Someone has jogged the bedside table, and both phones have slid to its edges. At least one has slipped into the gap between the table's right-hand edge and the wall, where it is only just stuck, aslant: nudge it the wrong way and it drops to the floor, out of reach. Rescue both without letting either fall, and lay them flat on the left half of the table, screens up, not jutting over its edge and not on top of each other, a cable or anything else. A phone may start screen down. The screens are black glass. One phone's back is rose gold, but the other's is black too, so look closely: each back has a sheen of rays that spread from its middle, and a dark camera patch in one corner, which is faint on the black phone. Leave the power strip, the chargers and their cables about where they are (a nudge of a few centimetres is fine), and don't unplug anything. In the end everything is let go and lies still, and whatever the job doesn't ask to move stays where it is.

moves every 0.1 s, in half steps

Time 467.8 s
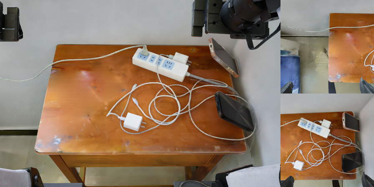C558 R542599344496587549600503504092 L428603345498588548600500505092

R504518524500500490500
R507538545501500482500
R514554565502502471500
R518562564499500466500
R522558561500500462500
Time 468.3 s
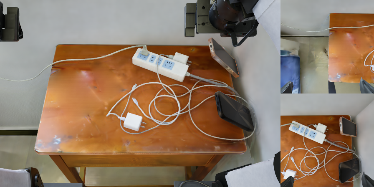C558 R543609354505587549600492503092 L428604345498588548600500505092

R523556559502500461500
R525560555502500459500
R526564551502500457500
R525560547502500457500
R527562542501500455463
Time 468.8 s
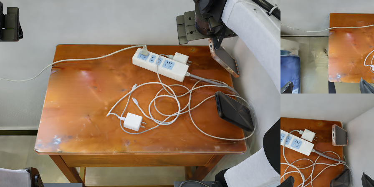C558 R546623365523584550596471504082 L428604345498588548600500505092

R528564540501500453463
R527558530499500456483
R528560524497500454500
R530562524499500452500
R527550518500500458500
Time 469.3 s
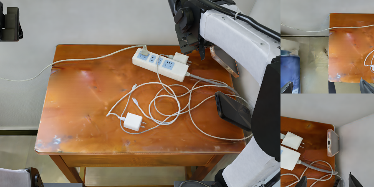C558 R549636371540577550587451505056 L428604345498588548600500505092

R530554512498502458500
R530548510500502460500
R528548508500502462500
R523534503497500468500
R521522507498500476500
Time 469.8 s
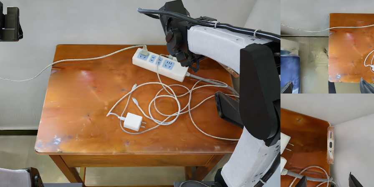C558 R554649373555568548576435506056 L428604345498588548600500505092

R522514511502500484500
R522516511502500488500
R521518507498502488500
R523516505498502490500
R525514506498504490500
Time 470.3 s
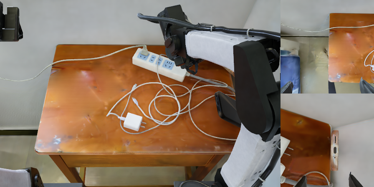C558 R555652376556566550573432508056 L428604345498588548600500505092

R525512506500504490500
R525514506501504492500
R525512504499504492500
R522506501499504492500
R518502501501504494500
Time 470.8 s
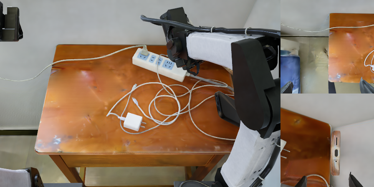C558 R557655377557565550572431508056 L428604345498588548600500505092

R516500502501504494500
R516500500501506494500
R516500500501506494500
R512498500501504496500
R508498501
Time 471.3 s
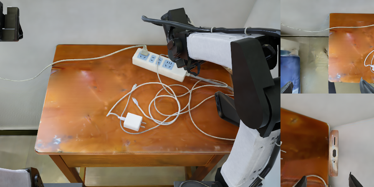C558 R558655377559564549571430507056 L428604345498588548600500505092

R504498501
hold
hold
hold
R511506504500502500500
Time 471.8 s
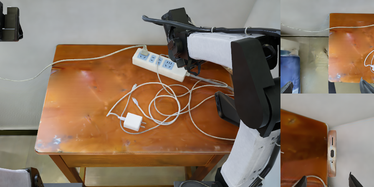C558 R559654377560563550570429506056 L428604345498588548600500505092

R520510511
R526516514500502498500
R527520516
R522522515
R518522511
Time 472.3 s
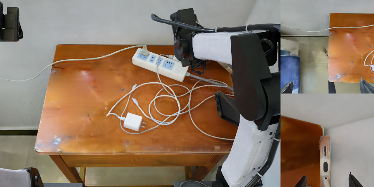C558 R565657380562561549569428502056 L428604345498588548600500505092

R510520511
R505518509
R503518510497496505500
R503516510499496504500
R502516510499496504500
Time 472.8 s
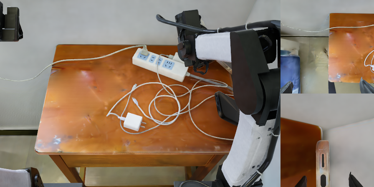C558 R567659382563561549569427502056 L428604345498588548600500505092

R501516508497496505500
R497514507497496505492
R495510505497496505492
R491506505499496504484
R491504505501496504484
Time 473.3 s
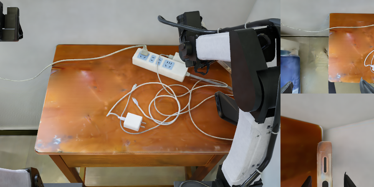C558 R569661382563561548568427503039 L428604345498588548600500505092

R491502505501496506484
R492504503499496504484
R492504503499496504484
R494502503498498502486
R496500503500498502489
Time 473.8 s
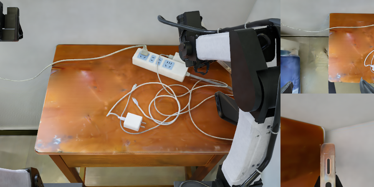C558 R568661383561562549569428504015 L428604345498588548600500505092

R498500502500498502490
R498500500500498502494
R498500500500498502494
R498500500500498502494
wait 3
R490488502
R484476500
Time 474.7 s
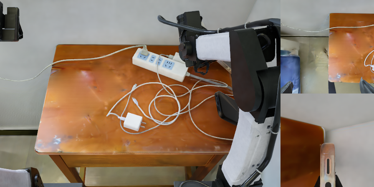C558 R568661383561562549570428504014 L428604345498588548600500505092

R468452501
R454426503
R455422507508500501490
R444402519519500503490
R435386522523500505490
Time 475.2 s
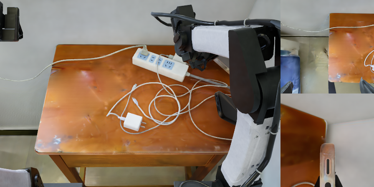C558 R564657379563566541568428513014 L428604345498588548600500505092

R441390525525500506490
R435386524529498506490
R432386519527496502490
R444394515526496500490
R435398512530490495490 L517502516498506498500
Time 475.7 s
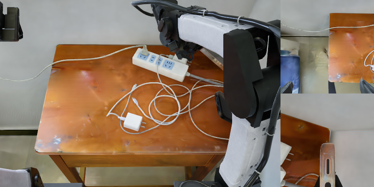C558 R553649381559567545569429516014 L428604345498588548600500505092

R432406502529486490490 L531504530494512499500
R425406497528482486490 L541504540494516499500
R424414491528478482490 L545496544496518499500
R427424483527474478490 L549488543498516498500
R444436476523478476490 L544486538500514498500
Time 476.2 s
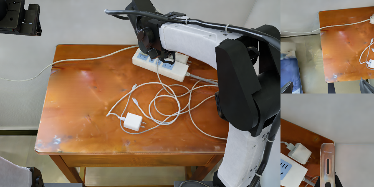C558 R535644380551560561562425522014 L437607352504591540600498493092

R445444468520478473490 L548490537500514498500
R444446464520476473490 L552492537500514498500
R448442465521478477490 L552492533500514498500
R446442462523478476490 L553496530498514498500
R443444460525478476490 L557498532498514498500
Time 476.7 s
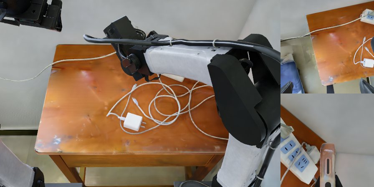C558 R522645374543551574548417529014 L447609359509593535598497481092

R452446461523480476490 L553496528500512500500
R449450459522478474490 L555500526498512500500
R447450460524478474490 L559500525498514500500
R456450462521482477490 L552498524500512500500
R452454461520480475490 L556504524498512500500
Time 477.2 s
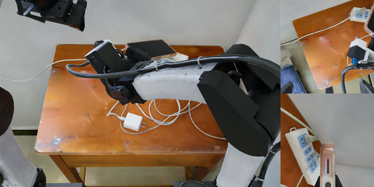C558 R510645368532542585533411532014 L458612363513594530596496471092

R448456461525478476490 L564504523498514500500
R458456466521484477490 L553502518500510500500
R458466464518482471490 L559506515498512500500
R450468467522480470490 L567506516498514500500
R466476473518486473490 L553502514500510500500
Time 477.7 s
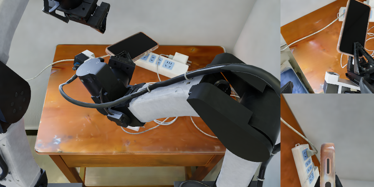C558 R496641364515526595520405523014 L471616366515596524592495461092

R467492473515488465490 L556510512498510500500
R470496476515488465490 L558510511498510500500
R474492478512492470490 L554506510500510500500
R476492475511492468490 L544516509500508500500
R480486477514492474490 L536516509502504500500
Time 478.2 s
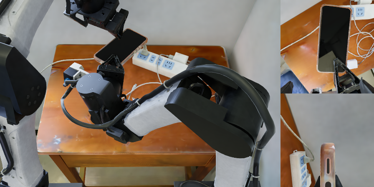C558 R490641361508515599506401515015 L480620367516597520589494454092

R480488475514492474490 L536516511502504500500
R486496478509496476490 L528520508
R488494477509498478490 L517528507
R491490479510498484490 L511526508
R491490479508498485490 L509526505
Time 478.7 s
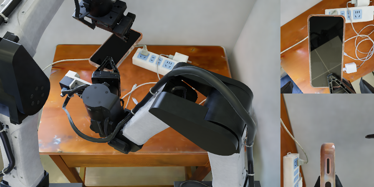C558 R488640359503507600495400507015 L484624369517597519588494453092

R493492479506500485490 L511520504
R491492479506500489490 L511518504
R491490479507498491490 L511514504
R491492481507498491490 L509514503
R494494485505500493490 L506508501
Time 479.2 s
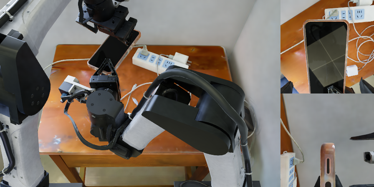C558 R487639357502502600489401502015 L485628370517597519588494453092

R492496487 L506500499
R494494489 L506494501
R494492489 L506494501
R494492489 L506494501
R495492491 L506494501
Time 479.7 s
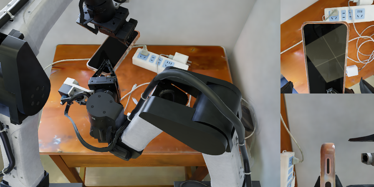C558 R486639356501501600486401502015 L485629369517597518588494453092

R497492492 L504494499
R499494496 L502494500
R500494498 L500494500
R498494500 L498494500
R498494500 L500494500
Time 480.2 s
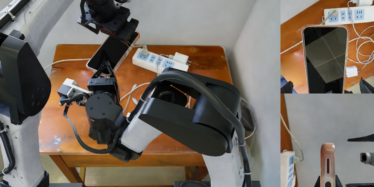C558 R486639355502501600486401502015 L486629370516597519588494453092

R498494500 L500496500
R498494500 L500494500
R498494500 L500496500
R498494500 L500496500
R498494500 L500496500
R498494500
R498494500
R498496500
R498496500
R498496500
R498496500
R498496500
R498496502
R498496502
R498496500 L501504504
R498496500 L503508508
L503510508
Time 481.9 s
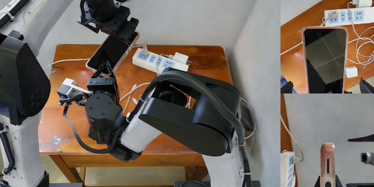C558 R486638355502501600487401501015 L486629370517597520588494453092

L503514510498502498500
L504520512
L504522512
L504528512
L503534510
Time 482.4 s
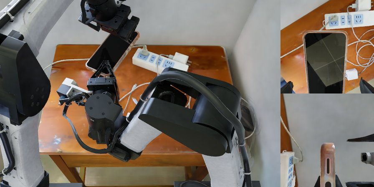C558 R486638355502501600487401501015 L487628372518596522588495453092

L501538508492500501500
L501544504490500502500
L503548504490500502500
L500546502490500502500
L500546502490500502500
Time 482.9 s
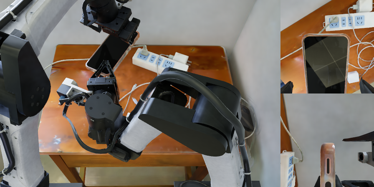C558 R486638356502501600487401501015 L487631373518596523588495453092

L503546504490500502500
L502542502490500502500
L502544502490500502500
L502548502490500502500
L502546500490500502500
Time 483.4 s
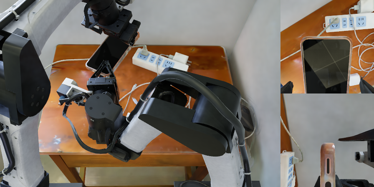C558 R486638355502501600487401501015 L487633373518596523588495453092

L502546500490500502500
L504546501490500502500
L504544499490500502500
L504546499490500502500
L504550499490500502500
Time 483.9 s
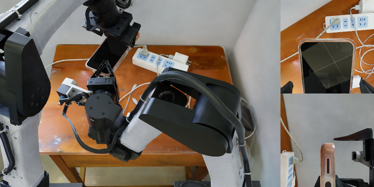C558 R486638355502501600487401501015 L488636374518596523588495453092

L504548499490500503500
L504542497490500503500
L504538497490500502500
L502538498490500502500
L501538496490500502500
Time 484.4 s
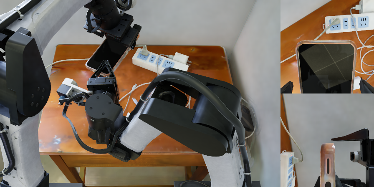C558 R486638355502501600487401501015 L488637374518596523588495452092

L501536496490500503500
L501534496490500503500
L502530498490500502500
L502522498492500501500
L502512498
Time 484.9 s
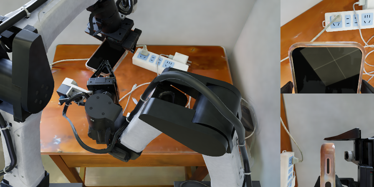C558 R486638355502501600487401501015 L488641374517597520588494453092

L500502498
L500500498
hold
L500500498500500500491
L500500498500500500491
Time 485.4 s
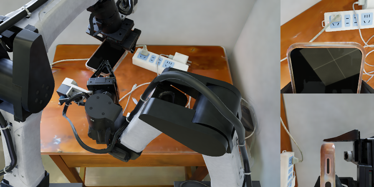C558 R486638355502501600487401501015 L488641374517597519588494453086

L500500498500500500482
L500498498500500500482
L500498500500500500482
L500498500500500500491
L500498500500500500491
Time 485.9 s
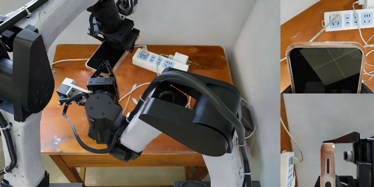C558 R486638355502501600487401501015 L488642374517597519588494453080

L500498500500500500491
hold
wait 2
R500500500500500500529
R502500500500500500529
R502502500500500500519
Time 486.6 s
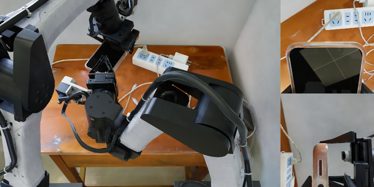C558 R486637356502500600489401500042 L488642373517597518588494453080

R502510500 L501496504
R502514500 L501496504
R502512500 L501496504
R502514475 L502496510
R503514451 L501494518
R501524439492500499500 L498498525502506500490
